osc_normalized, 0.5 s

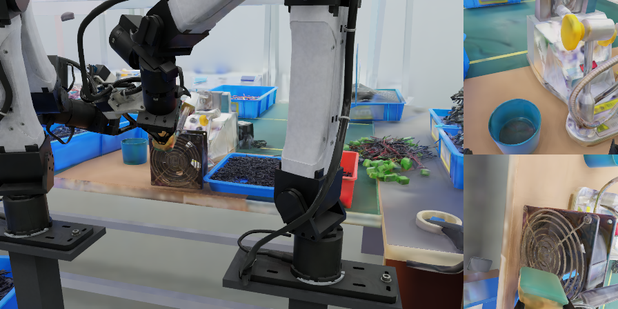R 214 87 126, 58 27 -77, 78 12 62, 22. L 347 263 114, 89 -33 -32, -34 -94 1, 92. Camera -499 -256 313, 92 26 -28, 27 -96 0

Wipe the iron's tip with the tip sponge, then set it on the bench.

[-0.056, -0.185, -0.031, -0.205, 0.064, 0.032, 1.00, 0.000, 0.000, 0.000, 0.000, 0.000, 0.000, -1.00]
